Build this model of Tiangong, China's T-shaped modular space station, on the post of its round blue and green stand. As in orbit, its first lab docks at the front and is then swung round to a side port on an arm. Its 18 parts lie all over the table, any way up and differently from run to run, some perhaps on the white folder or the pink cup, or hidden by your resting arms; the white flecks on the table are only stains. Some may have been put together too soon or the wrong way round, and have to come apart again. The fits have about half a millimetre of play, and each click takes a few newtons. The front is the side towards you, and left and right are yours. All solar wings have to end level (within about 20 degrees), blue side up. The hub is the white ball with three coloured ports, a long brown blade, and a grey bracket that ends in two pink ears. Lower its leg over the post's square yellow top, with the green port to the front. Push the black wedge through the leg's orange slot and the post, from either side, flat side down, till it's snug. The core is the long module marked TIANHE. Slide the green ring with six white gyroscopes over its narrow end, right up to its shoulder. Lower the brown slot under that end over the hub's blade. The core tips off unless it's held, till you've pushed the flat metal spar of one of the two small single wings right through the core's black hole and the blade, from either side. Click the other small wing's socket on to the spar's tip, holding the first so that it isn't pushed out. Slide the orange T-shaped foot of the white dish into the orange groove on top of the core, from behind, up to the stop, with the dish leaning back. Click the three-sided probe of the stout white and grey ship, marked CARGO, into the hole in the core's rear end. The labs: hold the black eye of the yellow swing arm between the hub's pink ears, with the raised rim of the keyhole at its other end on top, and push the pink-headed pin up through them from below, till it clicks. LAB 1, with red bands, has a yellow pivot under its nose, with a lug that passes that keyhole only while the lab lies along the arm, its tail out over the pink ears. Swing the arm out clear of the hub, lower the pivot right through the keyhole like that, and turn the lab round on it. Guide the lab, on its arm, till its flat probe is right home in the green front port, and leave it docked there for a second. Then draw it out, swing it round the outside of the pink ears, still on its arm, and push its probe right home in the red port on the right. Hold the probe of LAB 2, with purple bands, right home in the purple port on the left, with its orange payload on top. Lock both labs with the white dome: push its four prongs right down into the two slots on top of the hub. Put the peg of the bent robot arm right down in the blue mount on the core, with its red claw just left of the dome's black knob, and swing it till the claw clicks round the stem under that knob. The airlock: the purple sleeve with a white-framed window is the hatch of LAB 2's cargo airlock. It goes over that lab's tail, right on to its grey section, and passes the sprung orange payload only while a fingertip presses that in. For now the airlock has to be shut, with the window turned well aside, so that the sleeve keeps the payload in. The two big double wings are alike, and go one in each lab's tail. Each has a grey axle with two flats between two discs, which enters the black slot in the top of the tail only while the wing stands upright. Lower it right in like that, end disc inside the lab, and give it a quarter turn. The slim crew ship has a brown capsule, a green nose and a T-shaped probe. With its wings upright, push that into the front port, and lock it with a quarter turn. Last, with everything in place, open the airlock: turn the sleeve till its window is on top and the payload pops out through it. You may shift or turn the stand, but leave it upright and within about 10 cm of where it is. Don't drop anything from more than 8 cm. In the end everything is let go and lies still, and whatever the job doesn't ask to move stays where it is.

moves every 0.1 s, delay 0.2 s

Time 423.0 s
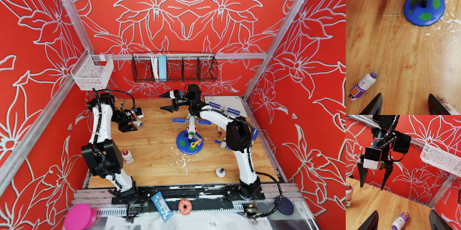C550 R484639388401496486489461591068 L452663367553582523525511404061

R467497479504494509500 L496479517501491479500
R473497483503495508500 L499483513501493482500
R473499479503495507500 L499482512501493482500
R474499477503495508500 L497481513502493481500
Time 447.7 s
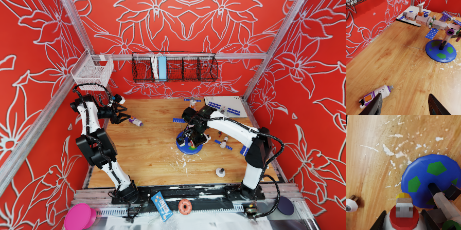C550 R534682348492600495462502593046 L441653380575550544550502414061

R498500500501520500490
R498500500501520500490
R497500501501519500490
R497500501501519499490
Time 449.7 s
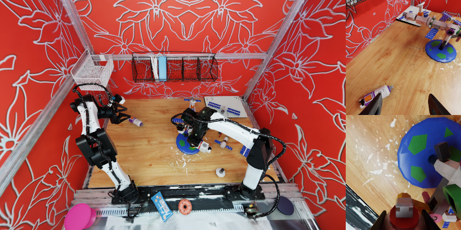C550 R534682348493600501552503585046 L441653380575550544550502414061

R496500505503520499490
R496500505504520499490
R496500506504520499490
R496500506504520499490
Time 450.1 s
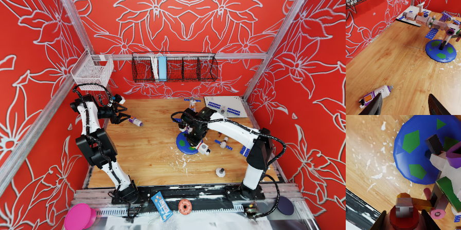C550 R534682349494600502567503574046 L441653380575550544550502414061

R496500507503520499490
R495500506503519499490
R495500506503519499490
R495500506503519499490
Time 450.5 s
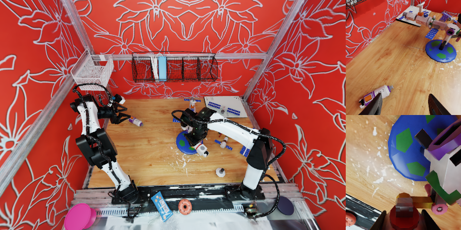C550 R534682349495600503580502561046 L441653380575550544550502414061

R494500507503520499490
R494500507503520499490
R493500508503520499490
R493500508503520499490
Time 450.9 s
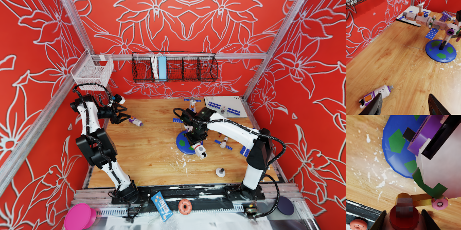C550 R534681349495600504589502545046 L441653380575550544550502414061

R493500508504520499490
R494500508504519499490
R494500508504519499490
R494500508504519499490
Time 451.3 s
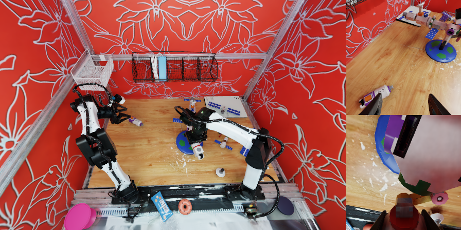C550 R535681349497600504596501528046 L441653380575550544550502414061

R493500509504520499490
R493500511504516499490
R494500513504513499490
R494500513504508499490
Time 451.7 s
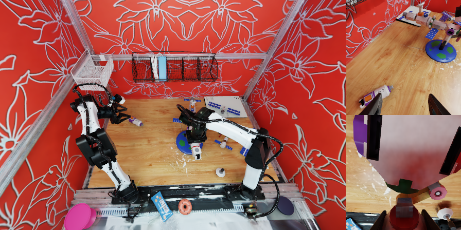C550 R535681349499600504599501510046 L441653380575550544550502414061

R494500513505505499490
R494500512505503499490
R494500512505502500490
R494500512505502500490
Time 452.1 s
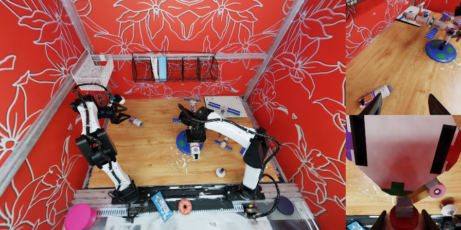C550 R535681349500600504600500503046 L441653380575550544550502414061

R494500512505502500490
R495500511505501500490
R496500509504500500490
R497500506503500500490
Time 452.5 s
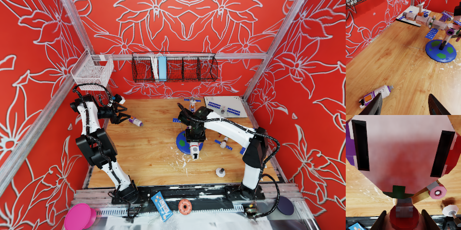C550 R534682350500600505600500501046 L441653380575550544550502414061

R498500504
R499501502
hold
hold
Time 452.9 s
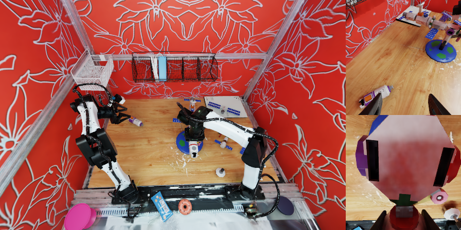C550 R533681352500600508600500500046 L441653380575550544550502414061

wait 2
R500501500
R499501501500501500490
R499501502500502500490
R498501503500503500490
R499501502
hold
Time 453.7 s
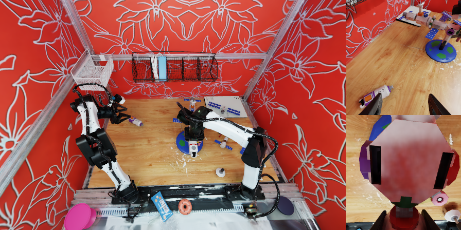C550 R533681353500600509600500500046 L441653380575550544550502414061

hold
hold
hold
R500501500498502500490
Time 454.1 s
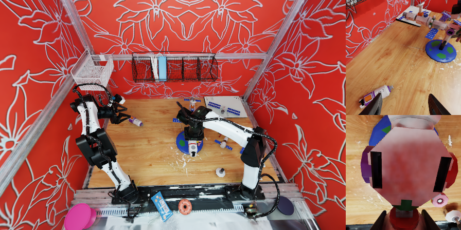C550 R532682354500600510600500498046 L441653380575550544550502414061

R499500501
R499501503499503500490
R499500503499503501490
R499500504499503501490
R498500504499503501490
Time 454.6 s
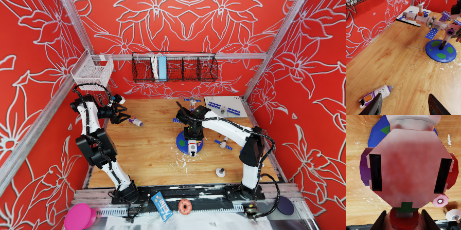C550 R532682354502600509600499497046 L441653380575550544550502414061

R498499505500503502490
R499499506500503502490
R499499507500503502490
R499499508500503502490
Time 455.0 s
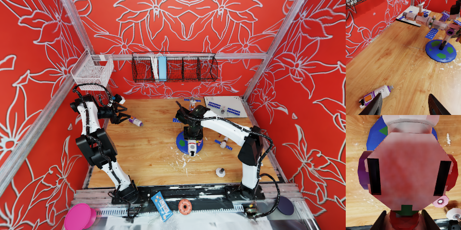C550 R532682354503600508600498495046 L441653380575550544550502414061

R499499509501502502490
R499499510502502502490
R499499512502502502490
R499499513502501502490
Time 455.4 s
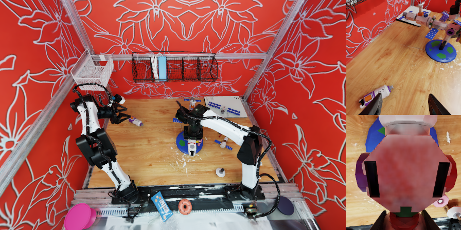C550 R532682354503600507600498493046 L441653380575550544550502414061

R499499513502501502490
R499499510503501502490
R499499506
R499499505
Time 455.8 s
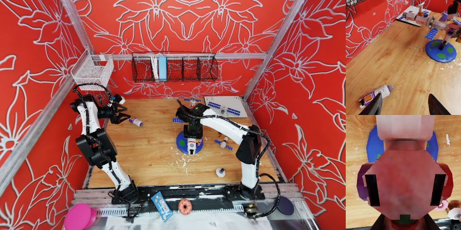C550 R532682356502600507600498491046 L441653380575550544550502414061

R499499504
R499499504
R499499504
R499499504
R499499505
R499499506
R499499506
R499499505
R499499504
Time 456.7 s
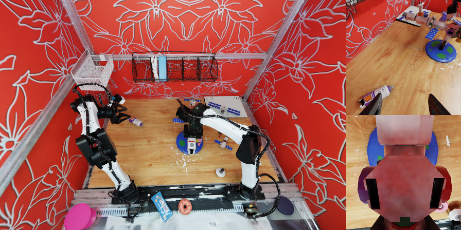C550 R532682357502600507600499491046 L441653380575550544550502414061

R499499504
R499499504
R499499503
R499499503
R499499503
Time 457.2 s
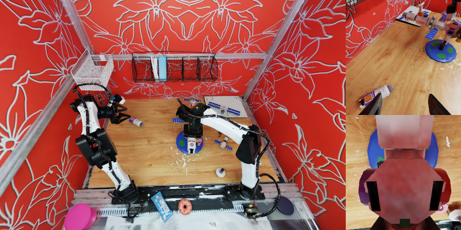C550 R532682357502600508600499491046 L441653380575550544550502414061

R499499503
R499499503
R499499503
R499499503
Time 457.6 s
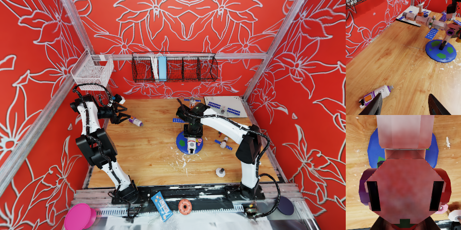C550 R532682357502600508600499491046 L441653380575550544550502414061

R499499502
R499499503
R499499502
R499499503
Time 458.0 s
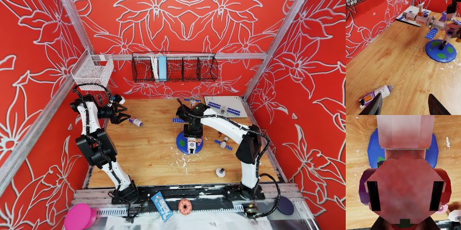C550 R532682357502600508600499491046 L441653380575550544550502414061

R499500502
R499499502
R499499502
R499500502
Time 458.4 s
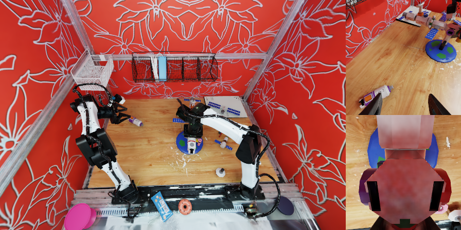C550 R532682357502600508600499491046 L441653380575550544550502414061

R499500502
R498500500
R498499498
R498499498
R498499497
R498499497
R498499497
R498499497
R498499497
R498499497
R498499497
R498499497
R498499497
R498500494500499501490
R497500491
R497500490499499500490
R498500488
R499500488498499500490
R499501486497499500490
R500501484496499500490
R500501482496499500490
R500501482496499500490
R500501483496499500490
R500501483496499500490
R500501483496499500490
R500501483495499500490
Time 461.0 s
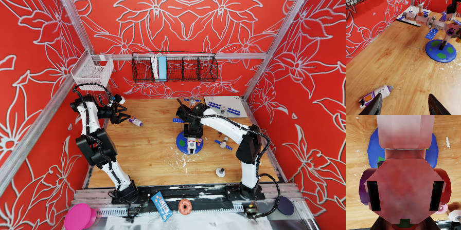C550 R532682357502600508600499491046 L441653380575550544550502414061

R500500483495499500490
R501500484494499500490
R501500486494499500490
R502500488495499500490
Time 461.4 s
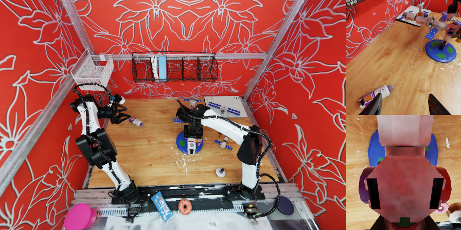C550 R532682357502600510600499491046 L441653380575550544550502414061

R502500491495499499490
R502501494497499499490
R502501497
hold
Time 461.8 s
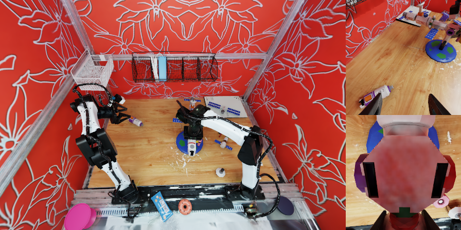C550 R532682354502600506600499492046 L441653380575550544550502414061

hold
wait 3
R501499499502495500490
R502498496505489500490
R502498496505490500490
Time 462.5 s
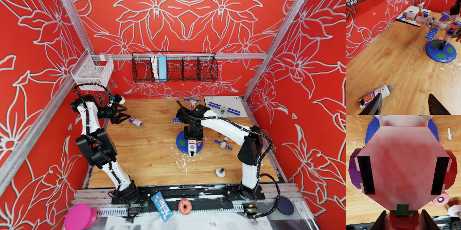C550 R532682353502600505600499493046 L441653380575550544550502414061

R503498496505490500490
R502499498504491500490
R502500499503492500490
R503499497503492500490
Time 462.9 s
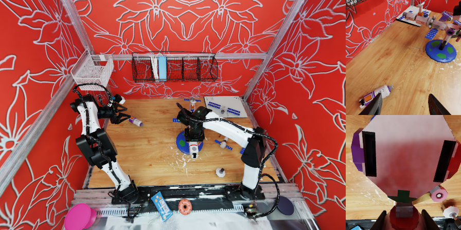C550 R533682351501600507600499502046 L441653380575550544550502414061

R504499497503491500490
R505499495503490500490
R505499495502490500490
R505500495502491500490
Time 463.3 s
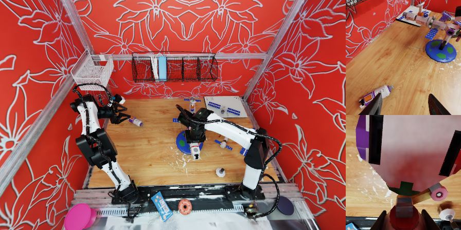C550 R534682349500600507600500510046 L441653380575550544550502414061

R506500495502491500490
R507500494501491500490
R507500495501492500490
R507500496501493499490
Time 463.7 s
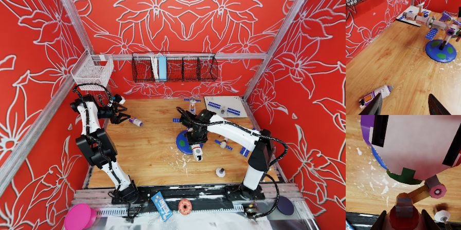C550 R535681347498600508598500519046 L441653380575550544550502414061

R508500496501493499490
R510500495501493499490
R511500495500493499490
R512500496500493499490
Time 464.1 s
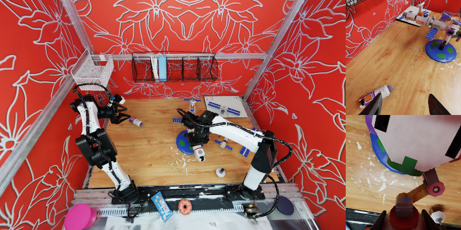C550 R537681346497600509597500526046 L441653380575550544550502414061

R512500497500493499490
R514500496500493499490
R513500497500494499490
R514500497500494499490
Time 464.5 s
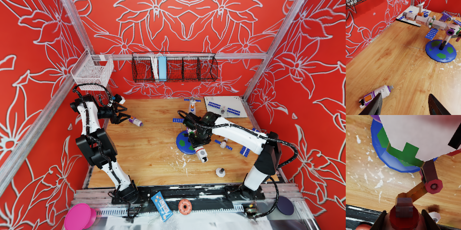C550 R539681345497600509594500533046 L441653380575550544550502414061

R514500498500494499490
R516500498499493499490
R515500498499494498490
R516500498499494498490
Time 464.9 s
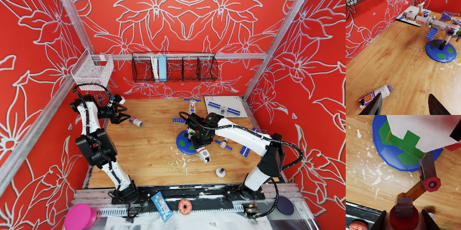C550 R540681344495599509592501540046 L441653380575550544550502414061

R517500499500494498490
R519500499500493498490
R518500500500494497490
R517500501500494497490
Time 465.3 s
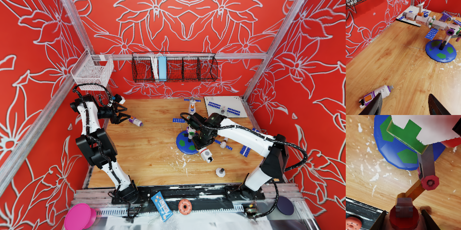C550 R543681343493599508589502546046 L441653380575550544550502414061

R518500502500494497490
R520500503500494497490
R519500503501495497490
R519500504501494496490
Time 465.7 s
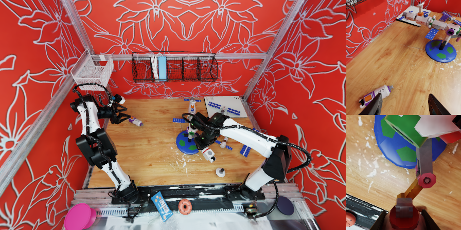C550 R545681343492599507585503553046 L441653380575550544550502414061

R520500505501494496490
R521501506501494496490
R520501507502495496490
R520500508502495496490
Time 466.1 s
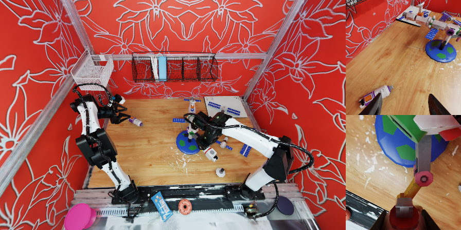C550 R547681343491599505581504559046 L441653380575550544550502414061

R520500509502495496490
R520500510502494496490
R518500510503495496490
R518500511503495496490
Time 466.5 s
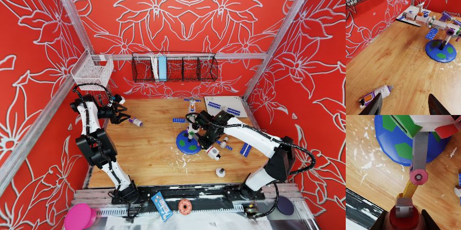C550 R549681344490599504576505564046 L441653380575550544550502414061

R518500513503495496490
R519500515503495497490
R517500515504495497490
R515500515504495497490
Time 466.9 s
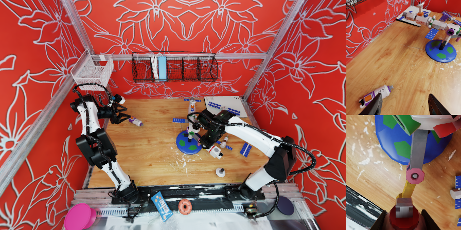C550 R552681345490600502572505570046 L441653380575550544550502414061

R512500515504494497490
R512500517504494497490
R511500517504494497490
R510500518503494497490
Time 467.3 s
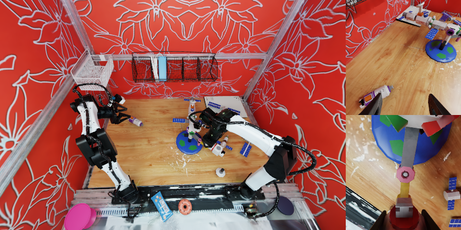C550 R554681347491600502567505574046 L441653380575550544550502414061

R508500518503494497490
R508500520503494498490
R507500519503495498490
R506500520503495498490
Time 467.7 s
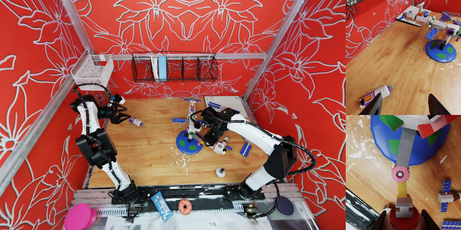C550 R556681349491600503561504579046 L441653380575550544550502414061

R505500521503494498490
R504500522503494498490
R503500522503495499490
R502500522503495499490
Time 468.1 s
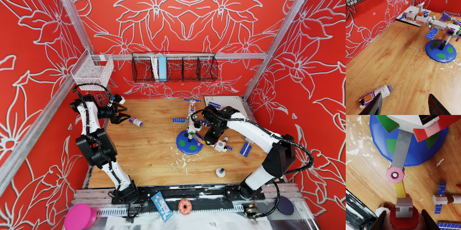C550 R557681352491600502556503583046 L441653380575550544550502414061

R500500522503494499490
R499500522503494499490
R499500522503494500490
R497500522503494500490
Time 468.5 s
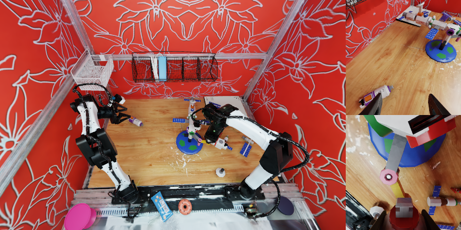C550 R557681354492600501550503586046 L441653380575550544550502414061

R496500523504494501490
R495500523504493501490
R495500521504494501490
R494500521503494501490
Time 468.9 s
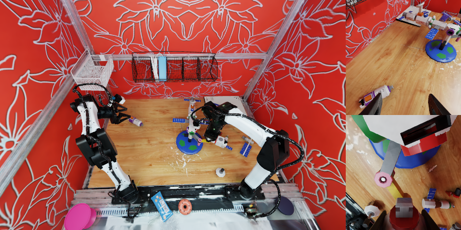C550 R557681357493600500545503589046 L441653380575550544550502414061

R493500520503494501490
R492500520502493502490
R492500518502494502490
R490500517502494502490
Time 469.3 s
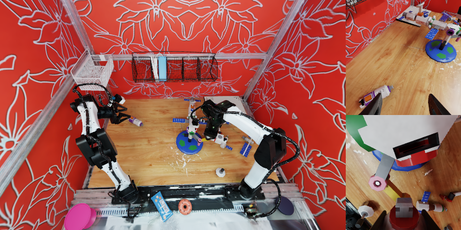C550 R557681360493600501539502592046 L441653380575550544550502414061

R490500515501493502490
R489500513501493502490
R488500511501493502490
R488500510500491502490
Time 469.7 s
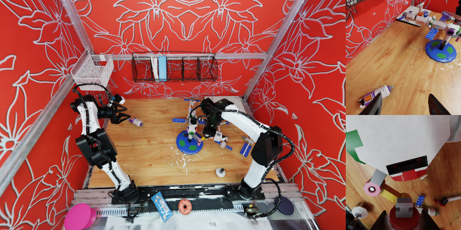C550 R555681364493600502533501595046 L441653380575550544550502414061

R487500510500489501490
R487500509500488501490
R490500506500491501490
R494500503500494501490
